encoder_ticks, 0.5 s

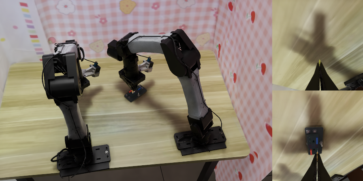R joints 39 114 86 -68 -1 97, 265 -10 52, -10 -6 -99, -84 -53 12, 3. L joints -1 95 63 -58 0 56, 281 223 57, -1 0 -100, -85 -53 1, 3. Camera -480 116 980, 61 -11 -78, -18 -98 0
2497,3351,3028,1271,2042,3153,3,2032,3131,2765,1383,2050,2687,3

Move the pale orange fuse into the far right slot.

2499,3362,3039,1266,2040,3156,0,2032,3131,2765,1383,2050,2687,0
